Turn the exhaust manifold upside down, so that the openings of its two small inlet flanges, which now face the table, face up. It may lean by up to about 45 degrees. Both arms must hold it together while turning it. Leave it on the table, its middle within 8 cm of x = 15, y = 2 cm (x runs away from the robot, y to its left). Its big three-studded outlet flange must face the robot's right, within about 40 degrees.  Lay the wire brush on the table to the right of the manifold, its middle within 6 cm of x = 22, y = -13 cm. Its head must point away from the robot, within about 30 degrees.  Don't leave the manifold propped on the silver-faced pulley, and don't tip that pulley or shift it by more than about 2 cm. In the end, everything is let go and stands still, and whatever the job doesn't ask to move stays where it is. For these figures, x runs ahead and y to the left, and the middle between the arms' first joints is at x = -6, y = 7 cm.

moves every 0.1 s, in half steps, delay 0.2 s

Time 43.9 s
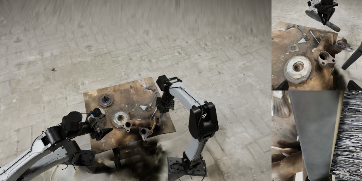C555 R538717364492599487598506481013 L464689337578545543551495414086

R542528464508464501490
R533538475510466501490
R526544485512470503490
R517526496512476503490
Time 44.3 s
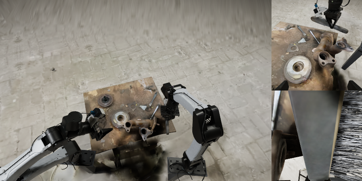C555 R546725355496598482600503497013 L464689337578545543551495414086

R509520507514486505490
R503516514516490506490
R501520508512494503490
R502518504510496503490
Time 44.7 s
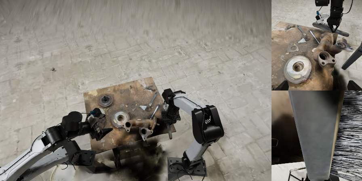C555 R549733352498598482600503507013 L464689337578545543551495414086

R501514506508498503490
R502510504506498503490
R502508504506498503490
R502506502506498503490
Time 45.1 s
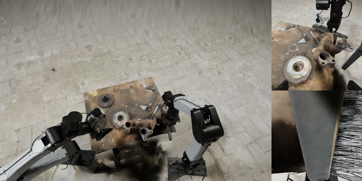C555 R549738352498599485600504509013 L464689337578545543551495414086

R502506500
R502506500
hold
R502496502
